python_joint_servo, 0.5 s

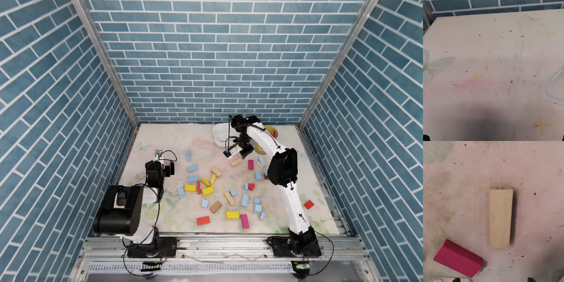R joints 24 141 136 -85 0 -96, 435 -108 96, 1 0 -100, 86 50 1, 47. L joints -1 87 21 43 -9 3, 381 320 97, 91 13 -40, 9 -99 -11, 94. Camera -122 62 884, 64 -1 -77, 0 -100 1
right.servo_j([0.415, 2.461, 2.380, -1.479, 0.008, -1.674])
right.gripper.move(0.047)
left.servo_j([-0.020, 1.524, 0.363, 0.746, -0.151, 0.051])
left.gripper.move(0.094)

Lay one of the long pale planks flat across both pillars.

right.servo_j([0.422, 2.468, 2.390, -1.467, 0.008, -1.684])
